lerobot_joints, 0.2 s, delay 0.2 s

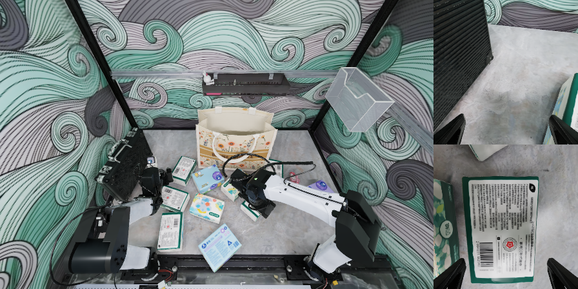R joints 49 99 70 -64 15 93, 225 -114 81, 18 -21 -96, -70 -71 2, 94. L joints 1 85 25 31 -14 -5, 379 344 82, 85 23 -47, 25 -97 -3, 94. Camera -58 59 802, 65 0 -76, 0 -100 0
{"right_j1.pos": 49.3, "right_j2.pos": 98.8, "right_j3.pos": 70.3, "right_j4.pos": -64.3, "right_j5.pos": 15.3, "right_j6.pos": 93.4, "right_grip.pos": 100, "left_j1.pos": 1.1, "left_j2.pos": 84.9, "left_j3.pos": 24.9, "left_j4.pos": 30.9, "left_j5.pos": -13.7, "left_j6.pos": -5.0, "left_grip.pos": 100}

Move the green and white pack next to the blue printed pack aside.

{"right_j1.pos": 47.8, "right_j2.pos": 101.2, "right_j3.pos": 65.0, "right_j4.pos": -55.4, "right_j5.pos": 15.2, "right_j6.pos": 91.5, "right_grip.pos": 100, "left_j1.pos": 1.1, "left_j2.pos": 84.9, "left_j3.pos": 24.9, "left_j4.pos": 30.9, "left_j5.pos": -13.7, "left_j6.pos": -5.0, "left_grip.pos": 100}
